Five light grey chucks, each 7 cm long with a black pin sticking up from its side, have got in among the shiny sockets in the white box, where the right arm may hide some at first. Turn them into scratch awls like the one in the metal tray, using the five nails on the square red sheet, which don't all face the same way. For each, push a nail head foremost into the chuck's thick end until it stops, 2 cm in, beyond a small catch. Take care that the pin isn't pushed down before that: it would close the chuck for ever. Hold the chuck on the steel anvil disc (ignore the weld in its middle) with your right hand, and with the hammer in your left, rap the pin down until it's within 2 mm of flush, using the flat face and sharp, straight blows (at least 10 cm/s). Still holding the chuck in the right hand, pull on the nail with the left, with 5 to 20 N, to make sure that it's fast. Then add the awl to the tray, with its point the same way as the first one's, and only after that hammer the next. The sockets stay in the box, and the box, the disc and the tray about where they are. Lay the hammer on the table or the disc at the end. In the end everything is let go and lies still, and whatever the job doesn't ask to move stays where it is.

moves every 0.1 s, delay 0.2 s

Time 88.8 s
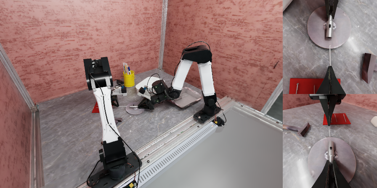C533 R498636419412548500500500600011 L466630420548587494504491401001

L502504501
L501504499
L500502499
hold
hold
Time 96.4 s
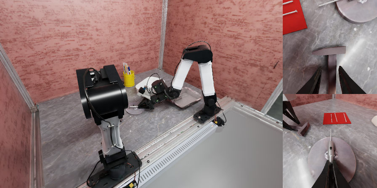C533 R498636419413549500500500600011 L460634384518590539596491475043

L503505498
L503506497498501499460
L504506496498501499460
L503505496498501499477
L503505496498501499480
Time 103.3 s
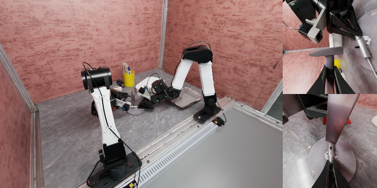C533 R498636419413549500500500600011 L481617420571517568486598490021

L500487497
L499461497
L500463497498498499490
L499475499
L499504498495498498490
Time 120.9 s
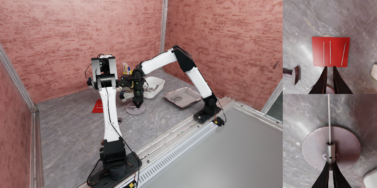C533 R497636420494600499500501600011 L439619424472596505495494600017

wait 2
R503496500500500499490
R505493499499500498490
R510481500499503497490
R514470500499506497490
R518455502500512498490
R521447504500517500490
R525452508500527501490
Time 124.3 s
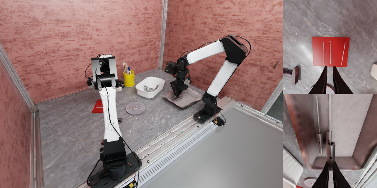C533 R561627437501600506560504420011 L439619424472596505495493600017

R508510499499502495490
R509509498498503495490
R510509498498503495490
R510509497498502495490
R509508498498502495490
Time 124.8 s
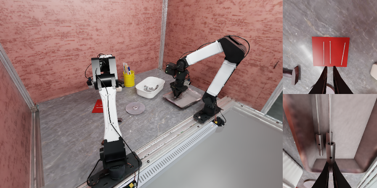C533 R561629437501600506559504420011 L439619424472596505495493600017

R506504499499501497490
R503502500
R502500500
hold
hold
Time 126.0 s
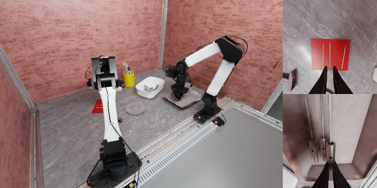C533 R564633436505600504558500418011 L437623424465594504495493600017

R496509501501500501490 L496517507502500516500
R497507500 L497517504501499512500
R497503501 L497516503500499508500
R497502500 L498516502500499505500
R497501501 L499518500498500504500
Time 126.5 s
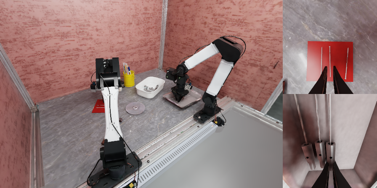C533 R564637436506600504557500418011 L437629425452588506497491600017

R497501501 L500520499497500503500
R498500500500499500514 L500518498497500503500
R499498499499499500510 L501518497496500503500
R500497498499499499508 L501518496496500502500
R501495497 L501516497496501502500
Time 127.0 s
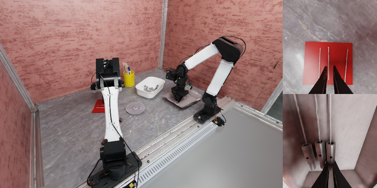C533 R564637436505600504557501418022 L437631425451587507496490599017

R503490496498499498500 L501515497496501502500
R504484494497499497500 L501514497496501502500
R497469500497499497500 L501514498496501502500
R488456506498499498500 L501513498496501502500
R473447517500498500500 L501513498496501502500
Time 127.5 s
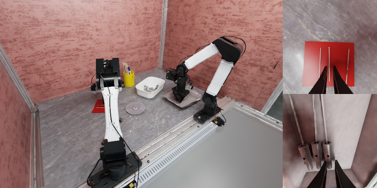C533 R565634435509600502557496418021 L437631425451587507496490599017

R466447522500497500500 L501510498497500502500
R462460524501485500500 L500504499
R461472524502475501500
R464486521502460501500 L498498500
R464492522503450502500
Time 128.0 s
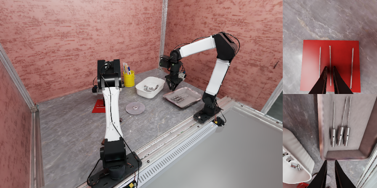C533 R550616446503600507563503423021 L437635424449586504497493600017

R464496522504443502505
R461496523505439503505
R458495525507437503506
R457494526508436503500
R456494525509436503500
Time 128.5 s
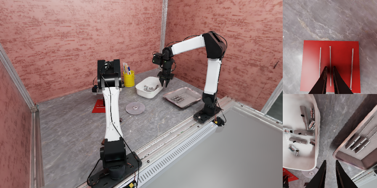C533 R539616454498599510596505473026 L437635424449586504497493600017

R456495525509436502500
R455495525510436502500
R454495525510436502500
R456499524509444502500
R456503523508452502500
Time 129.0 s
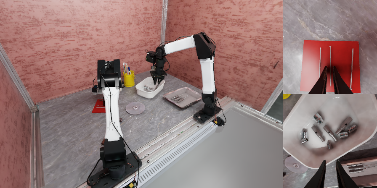C533 R527616463490599514590503544028 L437635424449586504497493600017

R464507517505467503500
R471507512503478503500
R479502506501487504500
R482497504501492505500
R484495502501494505500
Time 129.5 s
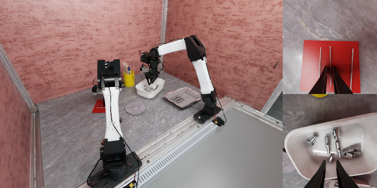C533 R519621470487598514568498574028 L437635424449586504497493600017

R485495502501495505500
R485494501500496505500
R485495501500496505500
R487496501500497505500
R492499499500498503500
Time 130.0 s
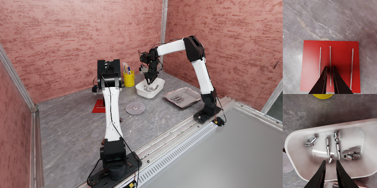C533 R517620471485598515565498576028 L437635424449586504497493600017

R496500498
R498501499
hold
hold
hold
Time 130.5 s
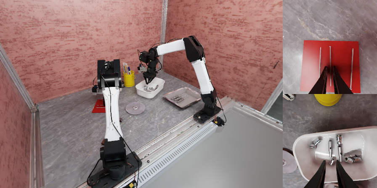C533 R515619471483597515564500577028 L437635424449586504497493600017

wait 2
R497509503501500502500 L501505499498500499500
R494518505502500503500 L501510497497500499500
R498530502501500501500 L501509497
R506539496498500498500 L501509496
R507531495498500497500 L501507497498500499483
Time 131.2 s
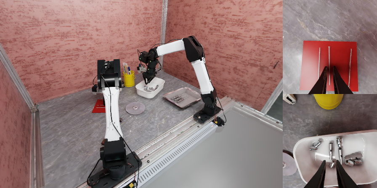C533 R513622472480597516564500577028 L437634425449586505497493600017

R505518497 L501505498499500500483
R501506499 L501504498499501500495
R502503499 L501503498
R503504497 L501502497
R504504497 L501501497
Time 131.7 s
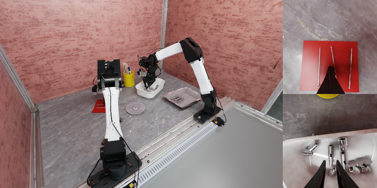C533 R514629471481597515564500577028 L437634425449586504497493600000

R503507498 L501496495498500499500
R500509500500500501500 L501491493497500499500
R499514501 L502480495498501498500
R499519501 L503469498499502497500
R501519500500500500500 L504468502499511494500
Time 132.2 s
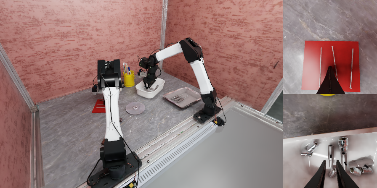C533 R515631471481597515564500577028 L437633424449586502497495600000

R501518499499500499500 L505470504499520490500
R502512499 L505478501495533486500
R501507500 L504487497491541484500
R501504499500500499472 L505496493487548482500
R501503499500500499472 L507501492485551482500
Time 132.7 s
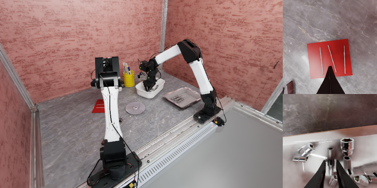C533 R515636471482597515563500577028 L437624425460591509519498598000

R501504499499500499486 L509500491485553481500
R501503499499501499486 L509498489484554481500
R505496496498501497486 L508494489485554480500
R509490493497501495490 L508496490485554480500
R510471492496500495490 L508505491485554480500
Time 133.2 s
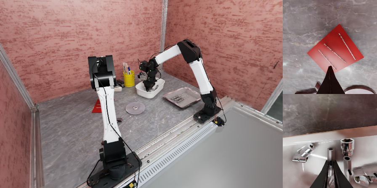C533 R515636471482597515563500577015 L435623425486599508570504571000

R508453494497500496490 L508512491484554480500
R498441492499497500490 L507512497492554482500
R490435489502493504490 L505509502499554484500
R482445471503483505490 L506506501507554484500
R475456455503475506490 L506504504514554484500
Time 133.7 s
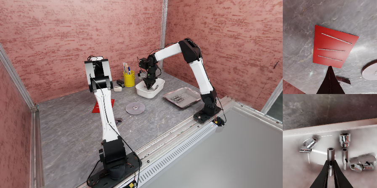C533 R515627469486598511562500578015 L435624427506600498598495517000

R471469442501468505490 L508504501516553483500
R472478437500465504490 L509497499519553483500
R474483437501465503490 L509488501523553483500
R476484439501465504490 L510484501524553482500
R475492441501471504490 L511485499523553481500
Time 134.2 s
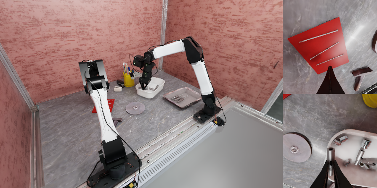C533 R504620448480598506529500596015 L436628425525597499588476458000

R474498448502478505490 L513487496521552480500
R477509457502488505490 L512490496520552481500
R479519462501494504490 L513499494518551480500
R487521471500499501490 L510507496515543484500
R492519479499502500490 L508508499513535488500
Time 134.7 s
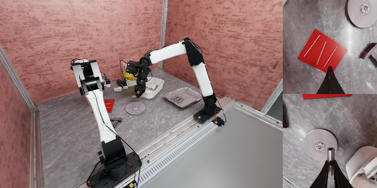C533 R496623426477597500499500600015 L437622425540591502543482412000

R496509491500504500490 L509504499510523490500
R497500499500504501490 L510501499506514492500
R497496503501503502490 L511501497503507492500
R498496503501503502490 L510502498501504492500
R498496504 L510503499501502492500
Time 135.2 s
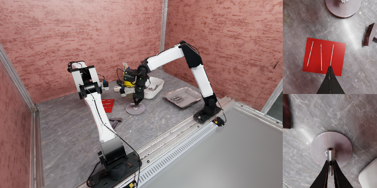C533 R494629420479598498498501600015 L437623424544590498515491402000

R499496503 L510503499500501492500
R499496503 L508503498500500493500
R499496502 L506503498499499495500
R499496502 L503502499
R500496502 L502502499
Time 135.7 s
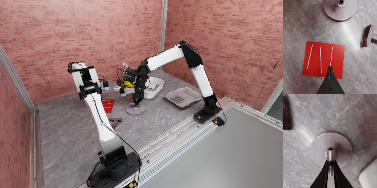C533 R494629420478597499500501600015 L439623424549587499513491401000

R500496502 L502503498
R500496501 L501502499
R499496500
R499496500 L499499501
R499496500 L499499501
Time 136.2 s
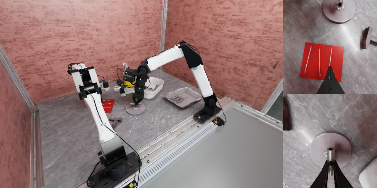C533 R494629420478597499501501600015 L440624424551586498513490401000

R499496500 L499499501
R499497500 L499499501
R499497500 L499499501
R500497500 L499499501
L499499501
L499499501
L498499501
L498499501
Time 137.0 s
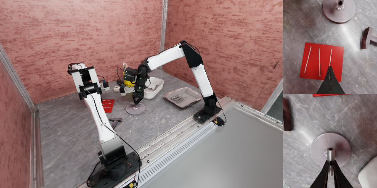C533 R494628420477597499501501600015 L440624424551586498513489401000

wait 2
R499504500
R497507500500499501490
R497512500
R498518500
R500520499
R500520499500500499490
R500517499
R499515499
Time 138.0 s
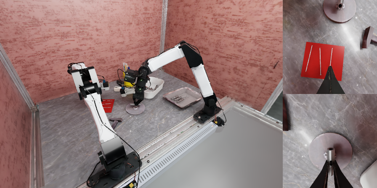C533 R494631420476597500501501600015 L439624424551586498513490401000

R501515499
R501514499
R501512499
R500511499
R501511499499500497514
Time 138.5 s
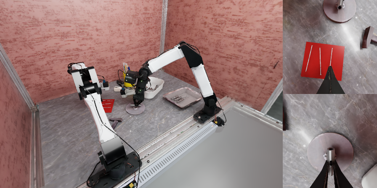C533 R494632420475597500500500600015 L439623424550586498513490401000

R502510499499500497513
R500507499499500498511
R498503500
R490497500500499505500
R483492501500499511500
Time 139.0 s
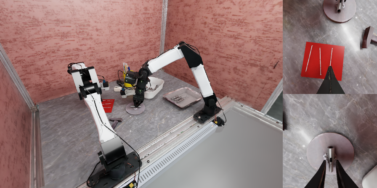C533 R494633420476597500500500600027 L439623424550586498513490401000

R477484502501499524500
R476476502501499535500
R479465501501498545500
R474456501502497553500
R477456502502497556500 L504501503502500501500
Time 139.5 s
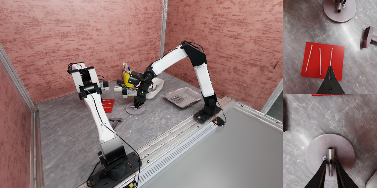C533 R495634420457590501500499600027 L439623424550586498513490401000

R481458503502497556500 L508502506504500502500
R486466502501498550500 L521503504505500502500
R490470501500498544500 L532495504507500503500
R490479501500499533500 L541485504508501504500
R492494500499499522500 L543482506509500504500
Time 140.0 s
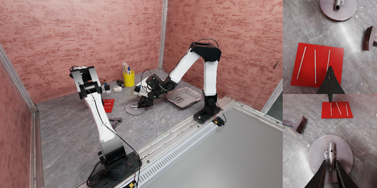C533 R499633420420560502500498600027 L445630421552585494513485402000

R494503500498499512500 L539488506508500502500
R498507499498499506500 L535495505506500501500
R497501500498499505500 L529500507505502500500
R497498500499499504500 L526501509505503499500
R498498500499499503473 L521499509505503499500
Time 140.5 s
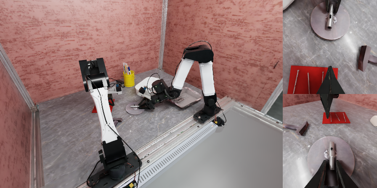C533 R499636420413549501501498600027 L461629419550587493509487401000

R498498500498499503473 L517500508505502499500
R499499500498499502489 L514501505504502499500
R498499500498499502489 L513502504504502499500
R498500499499499500489 L511500504503501498500
R499500499499500498490 L510499503503501498500
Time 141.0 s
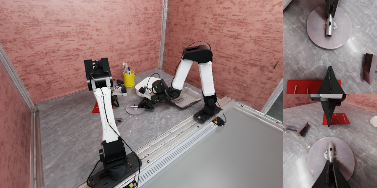C533 R498636420412548501500499600011 L467632421549587492504488401000

L507498503503500498500
L506498502
L506497502
L506497502
L506496502
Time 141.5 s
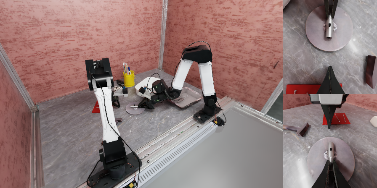C533 R498636420412548500500500600011 L468633421548587491503489401000

L506496502
L505495502
L503494503
L502494502
L500494502
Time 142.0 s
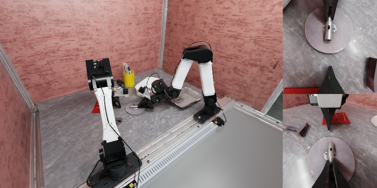C533 R498636420413549500500500600011 L469633421550586492503489401000

L500495501
L499497501
hold
hold
hold
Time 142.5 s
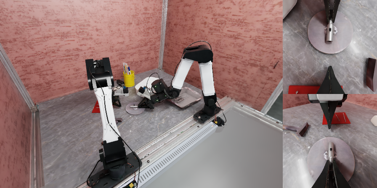C533 R498636420413550500500500600011 L469632421550586494503491400000

L496497498498500501500
L491493497
L483489500496494504514
L476488503495487507506
L474492505491473512500
L475497505487461515500
L479498505484453518500
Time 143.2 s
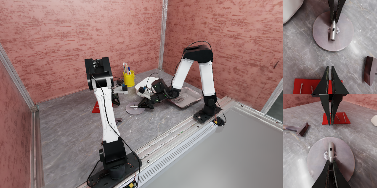C533 R498636420413550500500500600011 L466629423548588496513488402003

L481500503481448518505
L485503502479445518505
L486504500478444519505
L484502500479443520500
L483501499479442520500
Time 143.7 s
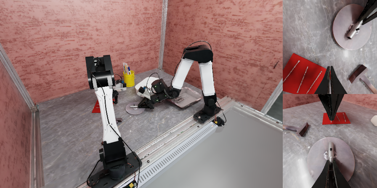C533 R498636420413550500500500600011 L461628425532595498567476430005

L483506500479442519500
L483512501479442519500
L482516506485441518500
L482516509492441518500
L481513509500441519506
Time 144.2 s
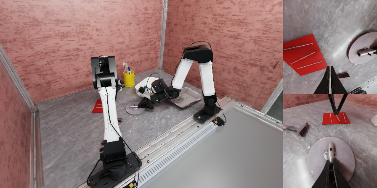C533 R498636420413550500500500600011 L455625430515599497598485491006

L479510512507441520506
L480510510510441522505
L480505508512442523500
L479495509514442525500
L478490509515442526500
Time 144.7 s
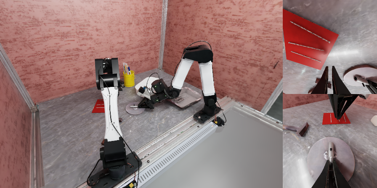C533 R498636420413550500500500600011 L452630428497600501583502556013

L478491506514442526500
L478493502513442527500
L479494504513443526500
L480500503512444525500
L483510503509452520500
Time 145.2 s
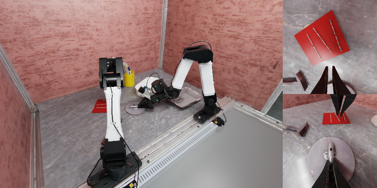C533 R498636420413550500500500600011 L450624429470595507529502596013

L485515502507461516500
L487512498503475512500
L487509495500485510500
L488507494497492509500
L488508495496496508500
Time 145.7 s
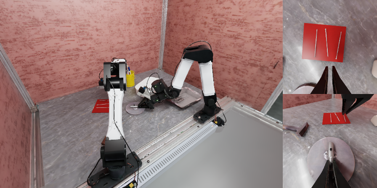C533 R498636420413550500500500600011 L450625431458591502486491599013

L489508496496498508500
L489510495495499508500
L490509496495500507500
L493506497497500505500
L495501499499500503500
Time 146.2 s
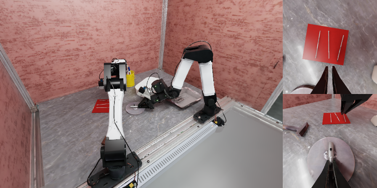C533 R498636420413550500500500600011 L449626430454589498482493598013

L498497500
L499497500
L500498500
hold
L501498501
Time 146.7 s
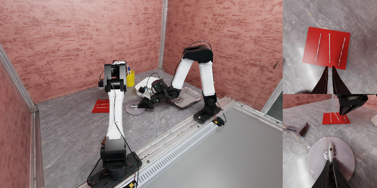C533 R498636420413550500500500600011 L448627429452587497483494598013

L501498501
L501498501
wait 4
L497500502501500500500
L494501503502501501500
L486504501
L479506500502501502500
L474505498502501503500
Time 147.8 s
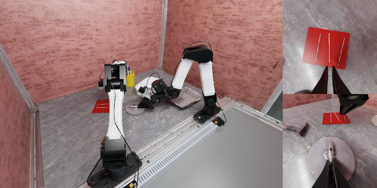C533 R498636420413550500500500600011 L448628430452587498483493598013

L471500500503501504500
L477494502504501504500
L483494503504502503500
L487497502503502503500
L490497502502501502500
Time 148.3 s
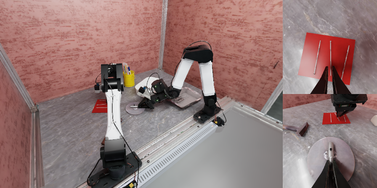C533 R498636420413550500500500600011 L440632428451587496483495598013

L492499502502501502500
L492500502502501502500
L493501502
L494503501
L494504500
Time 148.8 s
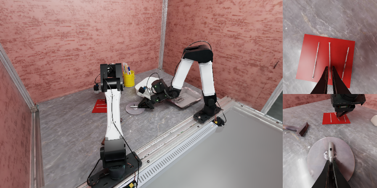C533 R498636420413550500500500600011 L440633428450587497484494599013

L494503500
L494502499
L494500500501500502500
L494500500
L494500500
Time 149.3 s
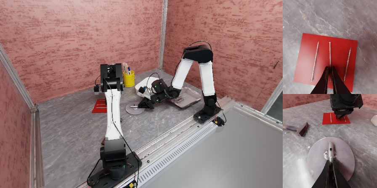C533 R498636420413550500500500600011 L439635427450587497484494599013

L495500500
L495500500
L495500500
L495500500
L496500499
L497500499
hold
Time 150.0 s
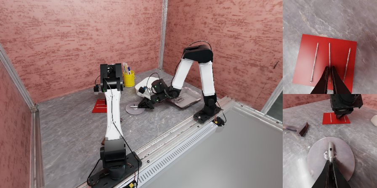C533 R498636420413550500500500600011 L439635428449586497484493598013

hold
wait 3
L501505498499500499500
L501510497497500499500
L501508497
L501506498498500499500
